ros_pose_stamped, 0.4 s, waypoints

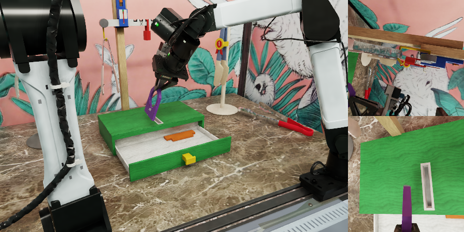R 383 31 195, 56 26 -79, -1 -95 -32, 8. L 437 231 361, 58 -80 -19, 19 -9 98, 48. Camera -320 291 410, 84 -37 -38, -40 -91 0
right_pose: {position: {x: 0.3826, y: 0.0312, z: 0.1950}, orientation: {x: -0.944, y: 0.051, z: -0.287, w: 0.155}}
right_gripper: {position: 0.0079}
left_pose: {position: {x: 0.4369, y: 0.2315, z: 0.3613}, orientation: {x: 0.720, y: 0.275, z: 0.165, w: 0.615}}
left_gripper: {position: 0.0478}

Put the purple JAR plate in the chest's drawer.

right_pose: {position: {x: 0.3607, y: 0.0432, z: 0.1846}, orientation: {x: -0.932, y: 0.075, z: -0.281, w: 0.217}}
right_gripper: {position: 0.0000}
left_gripper: {position: 0.0472}
